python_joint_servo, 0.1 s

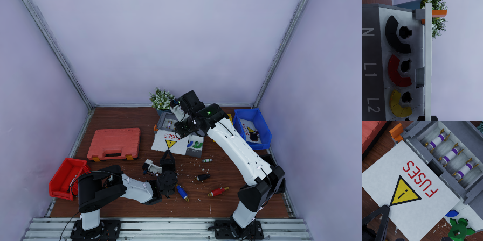R joints 36 97 110 -69 0 0, 330 -64 291, 45 33 -83, 59 -81 0, 31. L joints -67 111 44 60 -70 -97, 297 3 144, 100 6 -4, 4 0 100, 4. Camera -117 -69 877, 64 1 -77, 0 -100 -1
right.servo_j([0.636, 1.694, 1.924, -1.205, 0.004, -0.001])
right.gripper.move(0.031)
left.servo_j([-1.178, 1.944, 0.767, 1.043, -1.226, -1.688])
left.gripper.move(0.004)

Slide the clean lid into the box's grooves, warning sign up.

right.gripper.move(0.032)
left.servo_j([-1.159, 1.966, 0.784, 1.058, -1.199, -1.667])
left.gripper.move(0.000)
